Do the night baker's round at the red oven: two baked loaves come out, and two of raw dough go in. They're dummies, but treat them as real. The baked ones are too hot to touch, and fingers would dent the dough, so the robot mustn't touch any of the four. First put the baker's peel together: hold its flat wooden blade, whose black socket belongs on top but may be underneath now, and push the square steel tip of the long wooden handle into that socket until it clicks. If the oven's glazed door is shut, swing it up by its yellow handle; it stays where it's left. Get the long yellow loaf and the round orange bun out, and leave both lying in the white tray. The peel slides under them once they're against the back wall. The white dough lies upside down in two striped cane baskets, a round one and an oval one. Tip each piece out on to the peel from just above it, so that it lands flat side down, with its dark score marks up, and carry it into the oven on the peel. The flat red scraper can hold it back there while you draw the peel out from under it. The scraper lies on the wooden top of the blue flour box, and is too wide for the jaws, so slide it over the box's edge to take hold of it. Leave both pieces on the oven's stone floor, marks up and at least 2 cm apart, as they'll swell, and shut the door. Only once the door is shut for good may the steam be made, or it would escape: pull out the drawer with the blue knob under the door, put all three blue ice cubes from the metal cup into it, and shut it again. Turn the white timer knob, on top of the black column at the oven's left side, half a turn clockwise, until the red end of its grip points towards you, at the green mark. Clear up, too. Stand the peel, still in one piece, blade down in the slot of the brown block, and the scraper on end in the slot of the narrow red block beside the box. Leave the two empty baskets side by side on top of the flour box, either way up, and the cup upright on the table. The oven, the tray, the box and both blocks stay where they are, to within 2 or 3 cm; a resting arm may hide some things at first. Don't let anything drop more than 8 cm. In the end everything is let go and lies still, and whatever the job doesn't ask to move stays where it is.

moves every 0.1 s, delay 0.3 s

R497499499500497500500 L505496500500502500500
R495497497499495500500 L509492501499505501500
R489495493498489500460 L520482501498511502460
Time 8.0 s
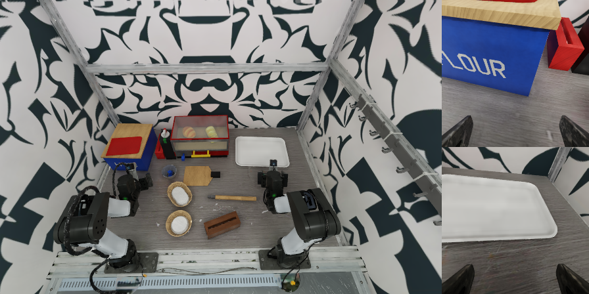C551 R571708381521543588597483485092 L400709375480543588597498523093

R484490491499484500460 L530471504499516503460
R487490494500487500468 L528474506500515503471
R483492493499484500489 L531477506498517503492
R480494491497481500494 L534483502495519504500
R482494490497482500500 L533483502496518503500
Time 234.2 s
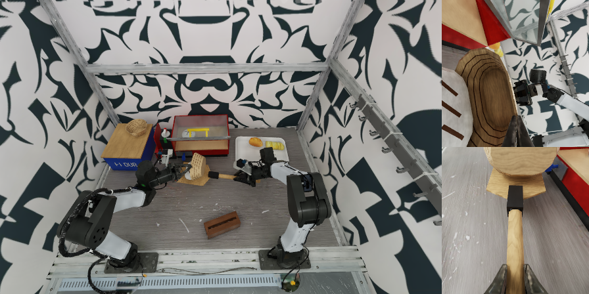C551 R520701368415551509511500599019 L470678369587507550522406474002

L502483492499501503498
L503476492500501504498
L503473494501500505498
L503484495498500506498
L503496496496500506498
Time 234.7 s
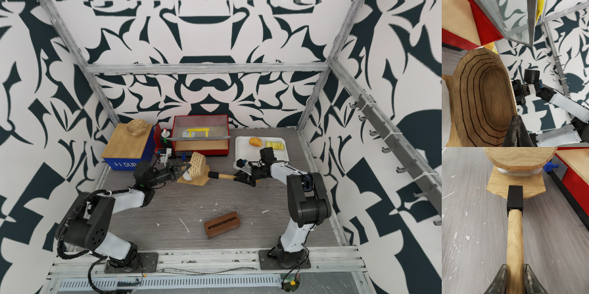C551 R520701368415551509511500599019 L470673368587504548519406473002

L502504496495500504498
L501507496496500503498
L500505495497500502498
L500502496
L500500496
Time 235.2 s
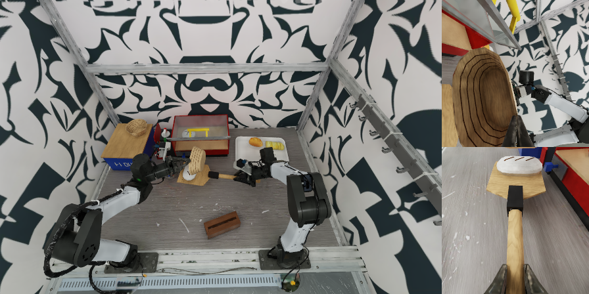C551 R520701368415551509511500599019 L471666368587507548523407471002

L500499496
L500498496
L500498496
L500498496
L500498496
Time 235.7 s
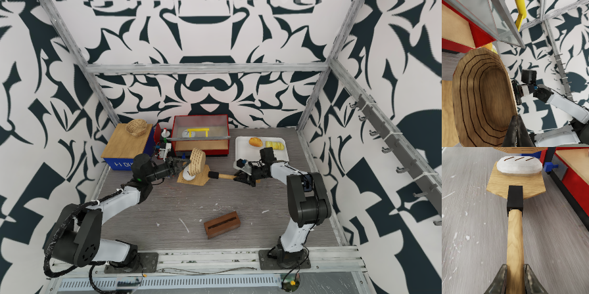C551 R520701368415551509511500599019 L471667368587509548524407473002

L500498496
L501498496
L501498496
L501499497
L500500498
L500500498
L500500498
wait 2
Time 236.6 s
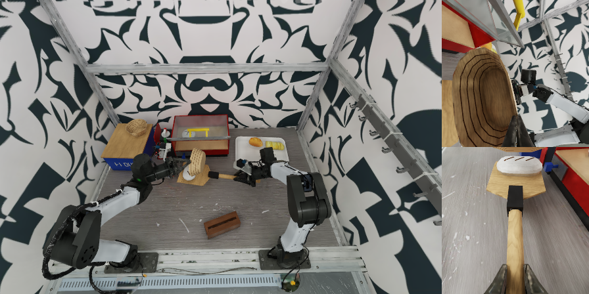C551 R520701368415551509511500599019 L471667368587509548525407473002

hold
hold
hold
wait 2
L500502499
L500502499
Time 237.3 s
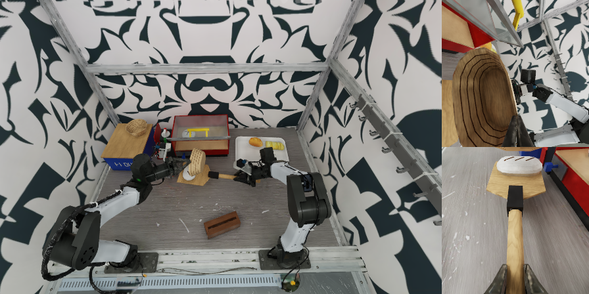C551 R520701368415551509511500599019 L471666367587509548525407473002

L495500497499499503498
L490498494499499505498
L478493489499497511498
L470490485499497516498
R500497496500502500490 L461489486498496521498
R500494493500505500490 L458495485496496524498
R500494492500505500490 L470508487492498520498
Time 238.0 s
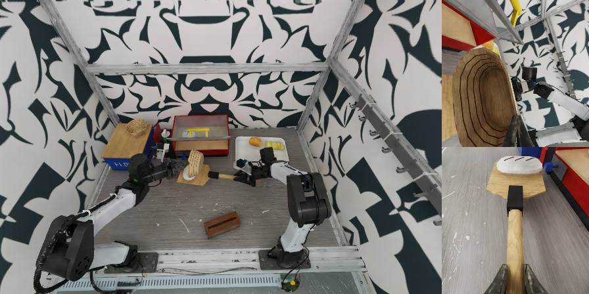C551 R520701368415551509511500599019 L468664364586514550531409472002

R501487484499510499490 L468517486489498521498
R499483478499515499490 L464519487489497523498
R498479469499521499490 L456512491491495526498
R496475470500526500490 L455508492493496527498
R498482487500522500490 L469512492492498520498
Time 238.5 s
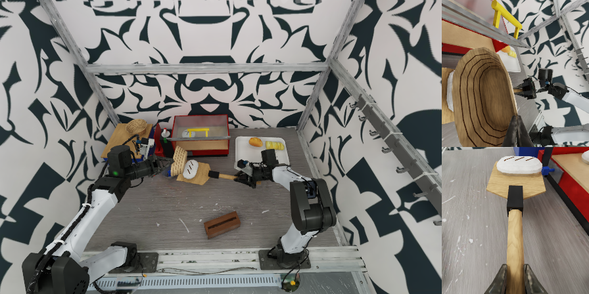C551 R520698365415551514516499599019 L455656360577533555553420473002

R499485492499525500490 L468518495490498520498
R499488493498528500490 L464520498490497522498
R497490485498532499490 L457515505491495525498
R496485484500534500490 L454512508493495527498
R498487491500538501490 L454515511493495527498
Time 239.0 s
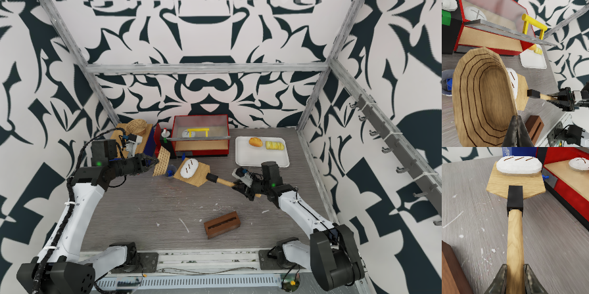C551 R518689350419551531536500593019 L440654359561554558575437480002

R501493496499542500490 L453518513492494527498
R502499501499544500490 L453520517492494527498
R504499505501546500490 L453519521493494527498
R510494515504540502490 L464516516494495520498
R509489519507540503490 L465516518495495519498
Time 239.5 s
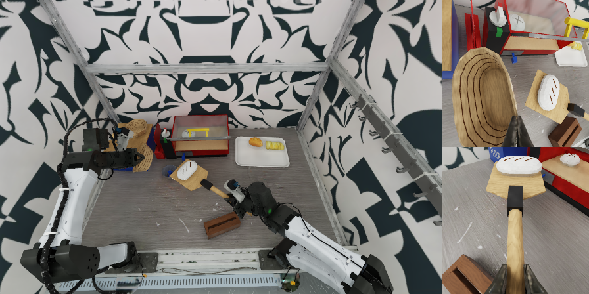C551 R510685335429553547556501583018 L424655364536572559593464487002

R503481519509540505490 L463516521495494520498
R498477517510535506490 L467513521496494517498
R494478514511534508490 L465515525496494518498
R495481515512536508490 L464515529497494519498
R497483515512534506490 L466512530498494518498
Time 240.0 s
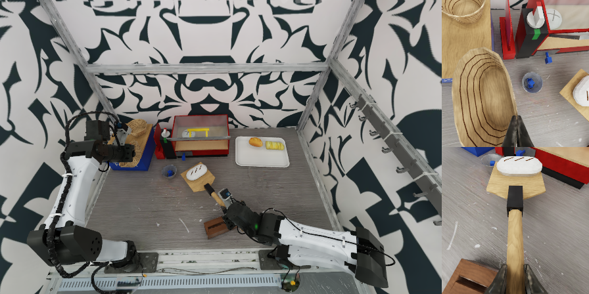C551 R507691328451561562578499563019 L412659371513581557599490492002

R495486512512532506490 L466513534499494518498
R496487512513533506490 L466514535499494519498
R495488512514532505490 L467513536500494518498
R498489512514528503490 L469513536500495517498
R504488514515524503490 L472512533500495515498
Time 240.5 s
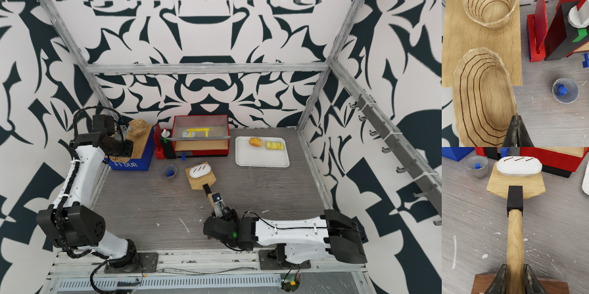C551 R500693326467562572591500541019 L401664380492584554599511497002

R507486515516520502490 L476510530500495513498
R507485515517516500490 L480509526500496511498
R507484514517513499490 L484508521500496509498
R507483514517511498490 L487507517500497508498
R508482514517509498490 L489507515500497506498
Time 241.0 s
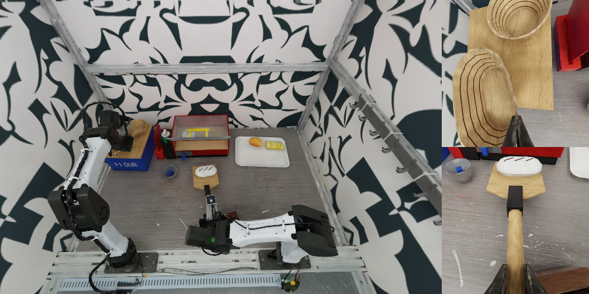C551 R495696325483563576598503520019 L392668391475582552596529500002

R508481515517508497490 L490507515500497505498
R508481515518507497490 L490508515500497505498
R507481515518506496490 L490509514500497504498
R507482515518506496490 L491509513500497504498
R507482515518505496490 L492508512500497503498
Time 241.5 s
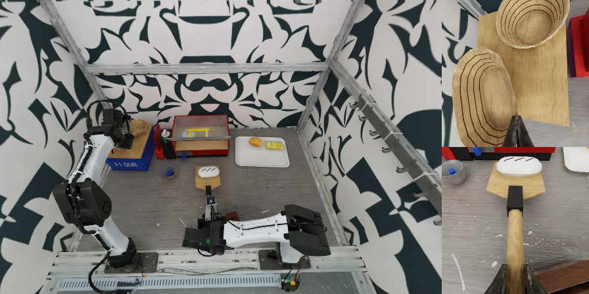C551 R494697324487564576599505513019 L389669395468580552593536501002

R507481515518505496490 L493506510500497503498
R507481515518505496490 L494506508500497502498
R507481515518505496490 L496506507
R507481515518505496490 L496506506
R507481515518505496490 L496506506
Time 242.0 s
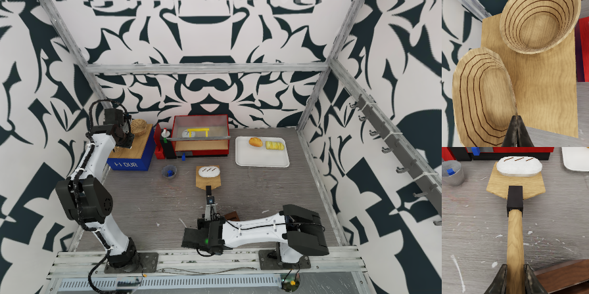C551 R494697324488564576599504512019 L387670397465578552592539502002

R507481515518504496490 L496506506
R507480515518504496490 L496507506
R507480515518504496490 L496507506
R507481515518504496490 L496507506
R507481515518504496490 L496507506
R507481515518504496490 L496507506
R507480515518504496490 L496507506
R507480515518504496490 L497507504
R507481514517504496490 L498504502
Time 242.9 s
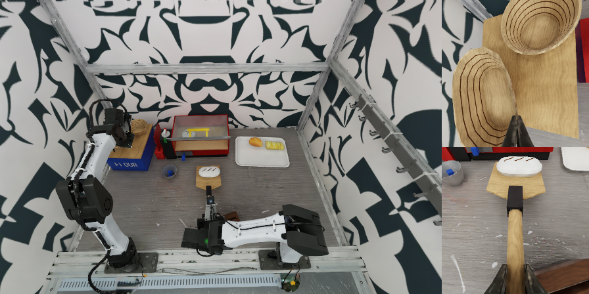C551 R494697324488564576599505512019 L387670398465578552592540502002

R507482514516504496490
R507482514516504496490
R507482514516504496490
R507482514516504496490
R507482514516504496490
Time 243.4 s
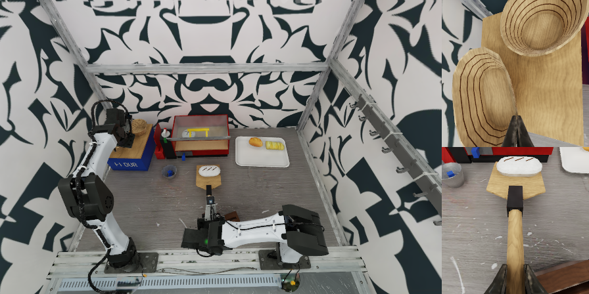C551 R494697324488563577599504512019 L386672399464578550591541503002

R507482514516504497490
R506482513515504497490
R506483512514503498490
R505484511513503498490
R505485510512503498490
R505485510512503499490
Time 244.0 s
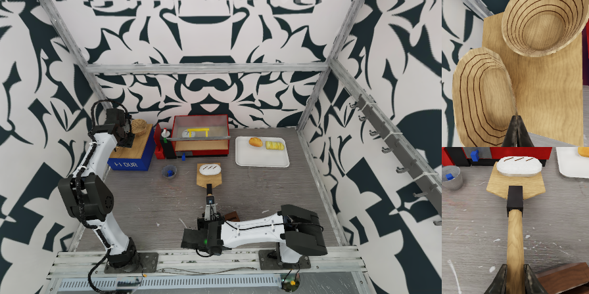C551 R495696325490560579599502511019 L386672399463578551591540504002

R505486510512503499490
R505486510512503499490
R505486510512503499490
R505486510512503499490
R505486510512503499490
R505486510512503499490
R505487510511503499490
R504488508510503499490
R504491507508502499490
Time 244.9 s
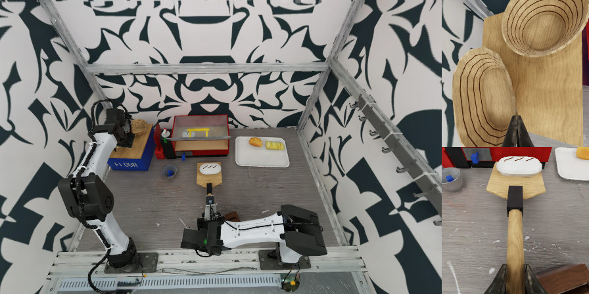C551 R495696326490559580599502511019 L386672399463578551591540504002

R503492506507502499490
R503492505506501499490
R503493505506501499490
R503493505506501499490
R503493505506501499490
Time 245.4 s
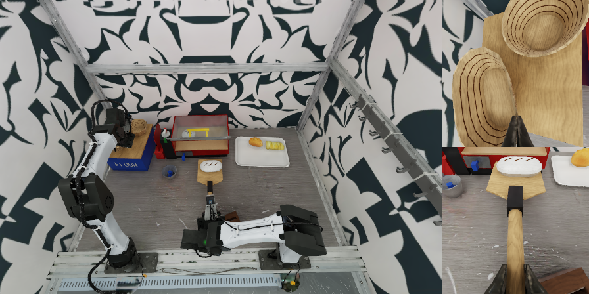C551 R495694327492556583600501510019 L386672399463578551591540504002

R503493505506501499490
R503493505506501499490
R503493505506501499490
R503494504505501499490
R502496503503501499490
R501498501
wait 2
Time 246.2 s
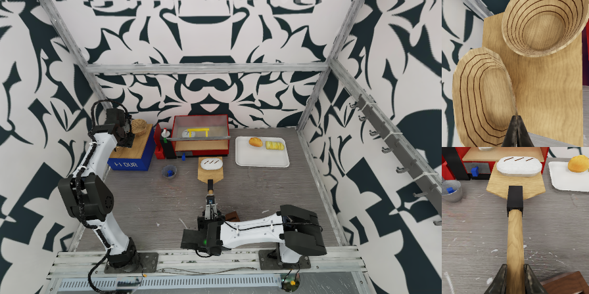C551 R495693328492552585600500509019 L386672399463578551591540504002

hold
hold
R501500505 L500502500
R500499509 L500505501
R499499519 L500510500
R499499527 L500516500
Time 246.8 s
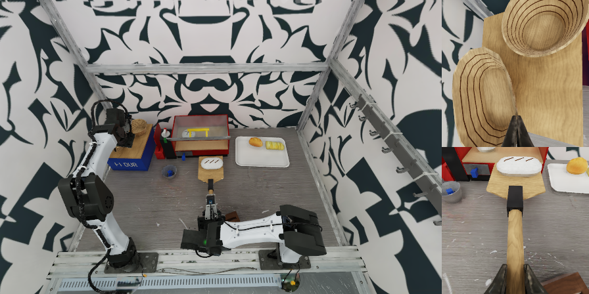C551 R496693328493552585600500509019 L386672399463578551591540504002

R499500532 L500522498
R498502532 L500524497
R496502531498497501490 L500519497
R494502531497496502490 L500513498
R493503532495495503490 L500509498
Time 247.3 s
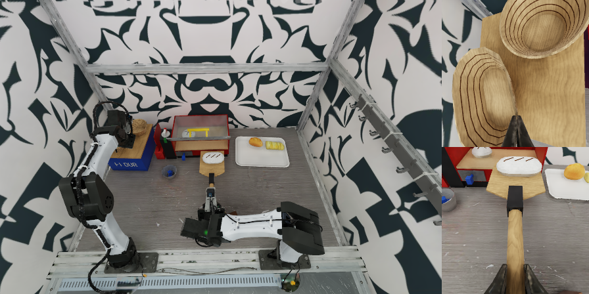C551 R496692336496550587600498506019 L386675400463578551591540504002

R493504533494494503490 L500507497
R493505534494494504490 L501508496
R491505534493493504490 L501508495
R488499531491493505490 L501509495
R485491528489493506490 L501509495
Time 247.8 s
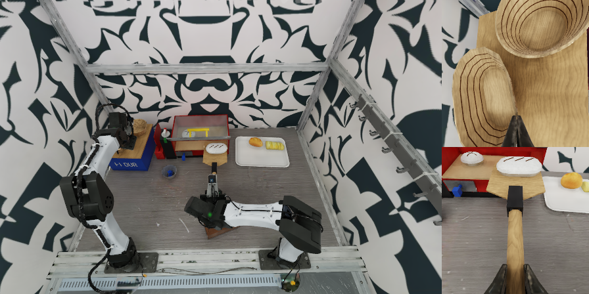C551 R498691351500550587600495503019 L386677400463577552591541505002

R482477522486493508490 L500508495
R483470517483493507490 L501509495
R486471512480493506490 L501509495
R489476508477493504490 L501509495
R492479506476493503490 L501509494
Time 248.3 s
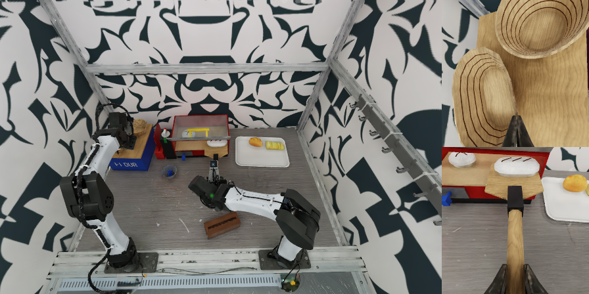C551 R499687363500557582600495503019 L386677401463577552591541505002

R493478505476494503490 L500509494
R494479503476494503490 L500507495
R494480502476494503490 L500503496
R494486498478494504490 L500503496
R495491495480494504490 L500503496
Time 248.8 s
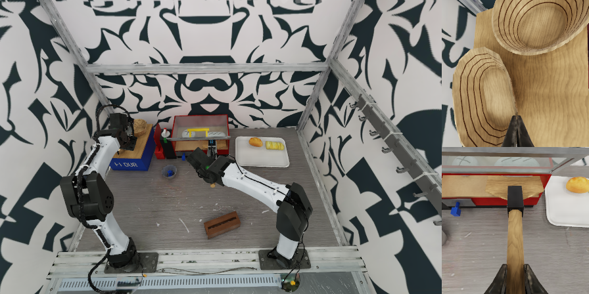C551 R497673371500572569600497503019 L386678400463577551591540504002

R495499491485494504490 L500503497
R494502490489494505490 L500503496
R493504489492495506490 L500503496
R490501490494495507490 L500503496
R489500486496496508490 L500503496
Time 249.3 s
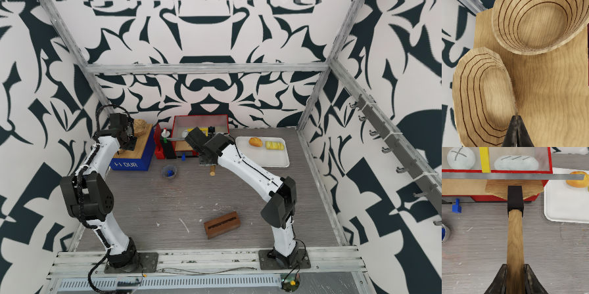C551 R497667374502583556600495504019 L386678400463578551591540504002

R489499480496496508490 L500503497
R491499474496496508490 L500502497
R490493470498497510490 L500501498
R493491467497497510490 L500500498
R493491467498498510490 L500500498
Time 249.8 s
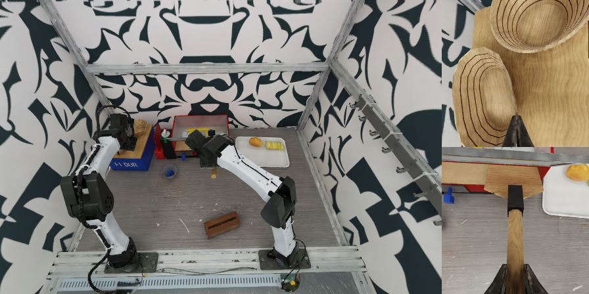C551 R498670371504585552600492505019 L386679400463578551591540504002

R494493467499499509490 L500501498
R495496465500499509490 L500500498
R494499462503499509490 L500500498
R493500460506500510490 L500500498
R492497472505500510490 L500501498
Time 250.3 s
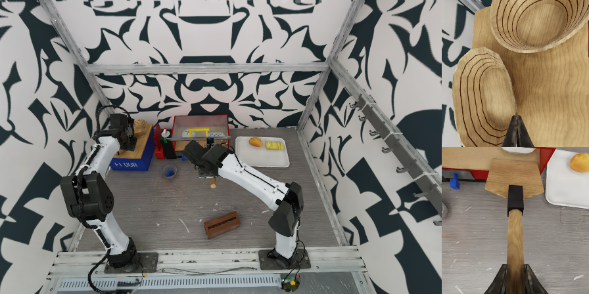C551 R498670360502585552599493508019 L386679400463578551591540504002

R491497477505501510490 L500500498
R491497481506502511490 L500500498
R495500479505502509490 L500501498
R494498481503501509490 L500501498
R494496486503501509490 L500500498
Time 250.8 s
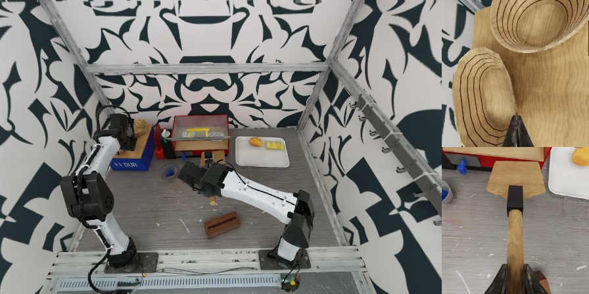C551 R497671347500582558599493510019 L386679400463578551591540504002

R496496489503502509490 L500500498
R497498488502501508490 L500500498
R497498487501501508490 L500501498
R497498488501501508490 L500501498
R498498489501501507490 L500501498
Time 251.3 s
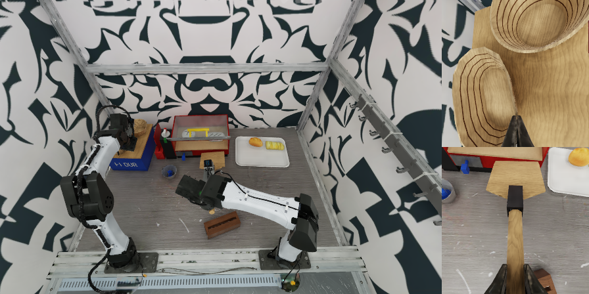C551 R496673341499578563599494509019 L386679400463578551591540504002

R498498490500500507490 L500501498
R498498491500500507490 L500500498
R499498493499500506490 L500500498
R499497495499500506490 L500500498
R499498496498500506490 L500500498
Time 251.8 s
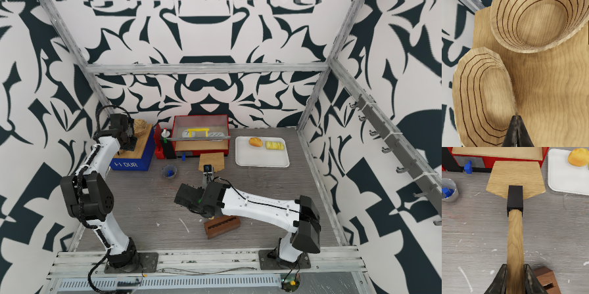C551 R496673337498576565600495508019 L386679400463578551591541504002

R499498496498500506490 L500501498
R499498496498500506490 L500501498
R499498496498500506490 L500500498
R499498496498500505490 L500500498
R499498496497499505490 L500500498
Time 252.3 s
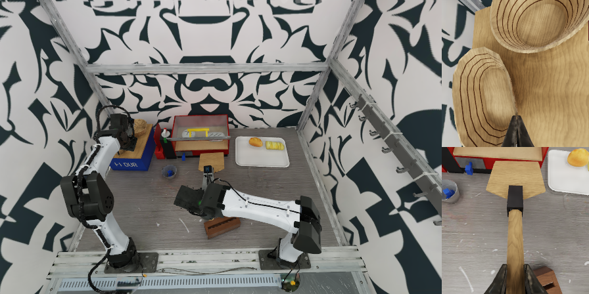C551 R495673337498575566600496508019 L386679400463578551591541504002

R499498496497499505490 L500500498
R499498496497499505490 L500500498
R499498496497499505490 L500501498
R499498495497499505490 L500500498
R499498496497499505490 L501501498
R499499496497499505490 L501501498
R499501496497499504490 L501501498
R499501496497499504490 L500500498
R499501496497499504490 L500501498
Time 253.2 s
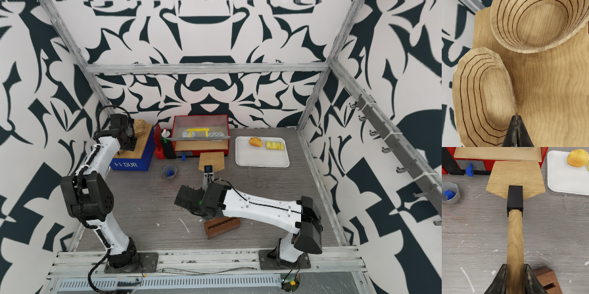C551 R496672337497574567600497507019 L386679400463578551591541504002

R498501496497499504490 L501500498
R498501496497499504490 L501501498
R498501496497499504490 L501500498
R498501496497499504490 L500500498
R499501496497499504490 L500501498499501500534
R498501496497499503490 L501501498499501500534
R498502496497499503490 L501500498499501499523
R497503497497499502490 L501497500
R497503497497499502490 L501496500
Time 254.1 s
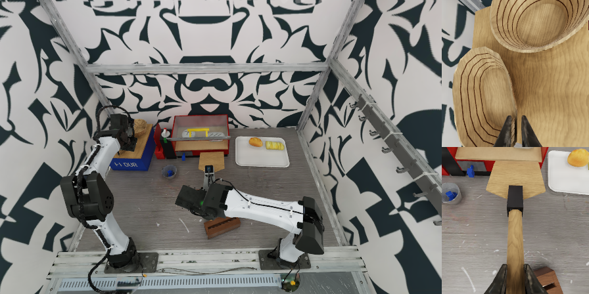C551 R496672337496574567600498508019 L386679400463578551591541504023

R498503497497499502490 L502496500
R498503497497499502490 L503492499
R498502497497499502490 L504488498
R498502496497499502490 L505476495
R498502496497499502490 L506464494
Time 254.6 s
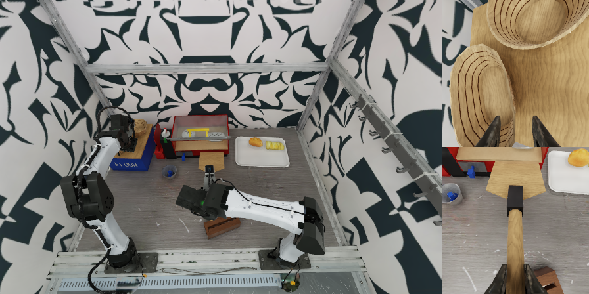C551 R496672337496574567600499508019 L386680399463578550591541503035

R498502497497499502490 L511457491505503501500
R498502497497499502490 L518456487507507501500
R498502497497499502490 L526466483510512502500
R498502496497499501490 L530479481511516503500
R498502496497499501490 L534491483512520504500
